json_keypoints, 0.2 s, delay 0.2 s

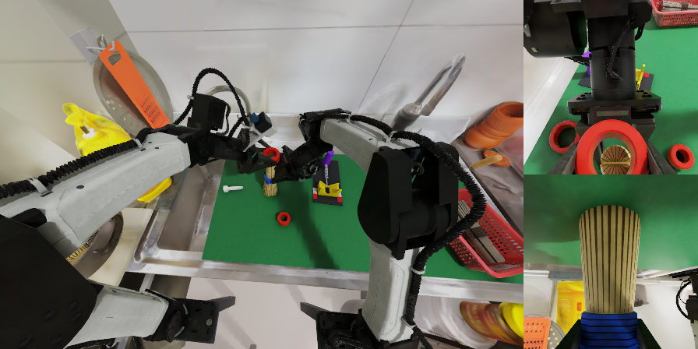R 382 -3 98, -21 73 -65, -96 -27 1, 38. L 381 8 197, 25 -84 -48, -97 -26 -4, 48. Camera 78 -2 556, 55 7 -83, 7 -100 -3
{"right": {"points": [406.6, -90.6, 176.4, 409.7, 4.9, 98.2, 353.6, -10.8, 98.5]}, "left": {"points": [351.7, 109.4, 254.9, 348.5, -0.3, 195.9, 413.7, 17.2, 198.5]}}

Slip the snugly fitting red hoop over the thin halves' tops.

{"right": {"points": [406.5, -90.7, 176.4, 391.2, -0.4, 98.3, 371.9, -5.8, 98.4]}, "left": {"points": [349.7, 109.8, 249.1, 367.4, 6.2, 190.1, 388.4, 11.8, 190.6]}}
